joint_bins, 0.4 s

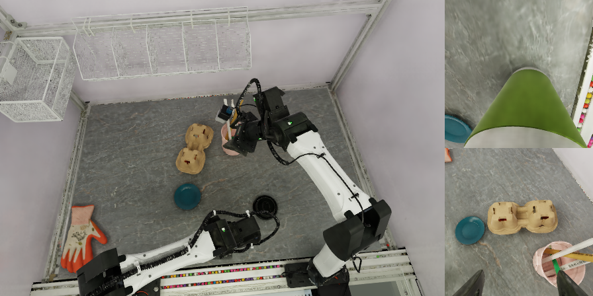R joints 21 104 102 -51 -30 -36, 403 -59 250, 29 66 -69, 92 -39 1, 70. L joints -71 103 76 -62 -7 23, 124 -1 79, 11 3 -99, -99 8 -11, 28. Camera 54 -17 895, 43 -2 -90, -9 -100 -2

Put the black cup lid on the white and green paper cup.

128 128 128 128 128 128 196 128 122 146 106 129 128 75
